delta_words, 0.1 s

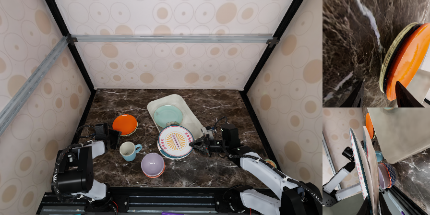R 151 719 350, -91 36 21, 33 93 -16, 12. L -249 844 471, 19 74 65, 21 -68 71, 46. Camera 874, 0 77 63, 100 0 0

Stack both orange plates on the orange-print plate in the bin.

R right 2 up 25 away 30 tipaway 12 cw 6 close 12 L left 2 up 4 away 7 tipaway 1 ccw 1 open 1
